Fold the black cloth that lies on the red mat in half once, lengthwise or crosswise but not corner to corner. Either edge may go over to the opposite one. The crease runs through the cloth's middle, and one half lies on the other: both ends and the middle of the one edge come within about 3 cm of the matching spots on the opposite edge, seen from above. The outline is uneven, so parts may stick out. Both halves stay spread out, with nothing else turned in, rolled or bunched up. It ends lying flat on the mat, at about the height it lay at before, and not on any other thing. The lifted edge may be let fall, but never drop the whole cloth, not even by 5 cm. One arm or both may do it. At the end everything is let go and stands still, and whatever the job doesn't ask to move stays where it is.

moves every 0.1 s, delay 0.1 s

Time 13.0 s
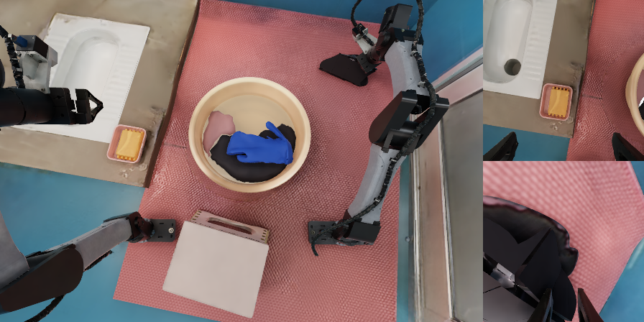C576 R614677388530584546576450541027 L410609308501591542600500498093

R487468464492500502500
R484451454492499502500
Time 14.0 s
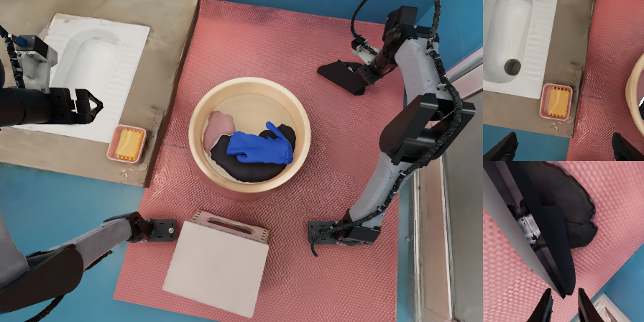C576 R608671365527592527578463550027 L410609308501591542600500498093

R503456516514500498500
R503462514513500499500
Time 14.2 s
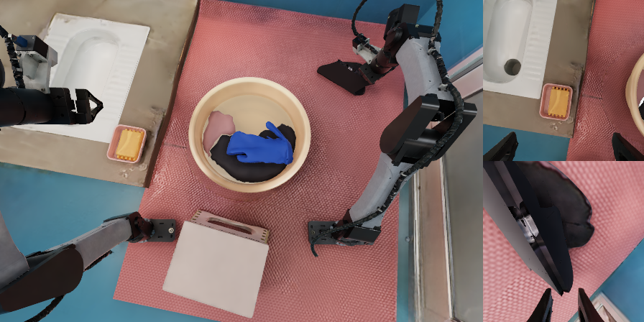C576 R608668366527591530578461549027 L410609308501591542600500498093

R503473511509500499500
R501487507505500500500
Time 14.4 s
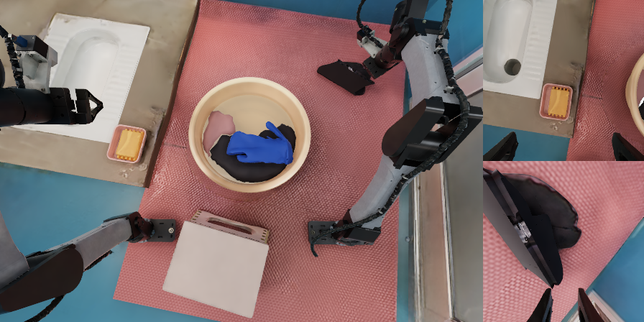C576 R608662368528589536577457547027 L410609308501591542600500498093

R500498504
R500504500
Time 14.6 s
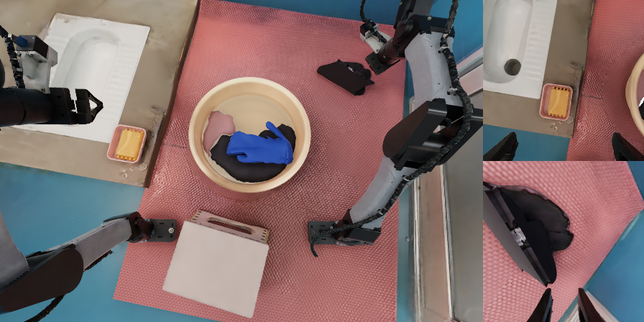C576 R608659370528588539577455545027 L410609308501591542600500498093

R501505499
R501505499
R500505499
R500505499
R500504499
R500505499
R500505500
R500504499
R500504499
R500504499
R500504499
R500504500
R500504500
R506507492504494498527
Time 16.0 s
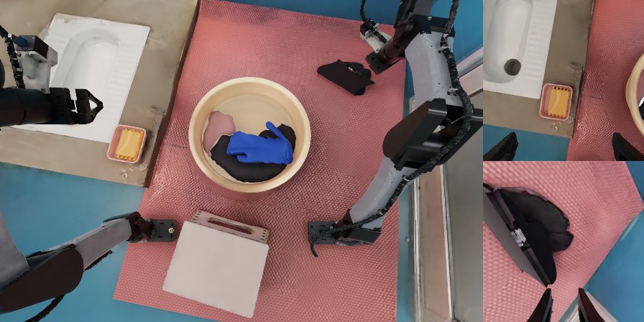C576 R608659370528588539577455545027 L410609308501591542600500498093

R511509483509488496527
R515508478514483495514
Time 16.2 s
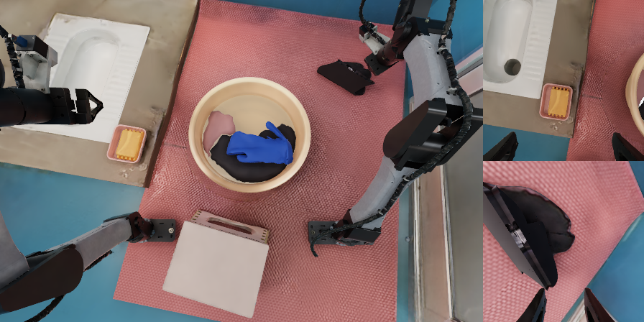C576 R608663368527588538577456547047 L410609308501591542600500498093

R518488489523480493500
R517473506531477492500
